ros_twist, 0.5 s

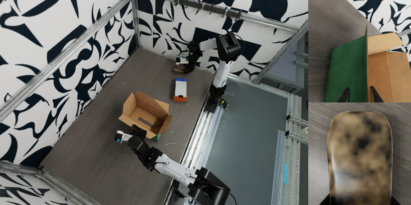R 278 -473 19, 30 13 -95, 40 -92 0, 62. L 353 168 158, 69 -58 -43, -6 -63 77, 29. Camera 127 384 944, 22 -45 -87, -90 -44 0

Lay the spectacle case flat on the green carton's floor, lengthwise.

right_twist: {linear: {x: 0.000, y: 0.007, z: 0.056}, angular: {x: 0.00, y: 0.02, z: -0.04}}
right_gripper: {position: 0.048}
left_twist: {linear: {x: -0.007, y: 0.029, z: 0.030}, angular: {x: 0.00, y: 0.00, z: -0.02}}
left_gripper: {position: 0.030}
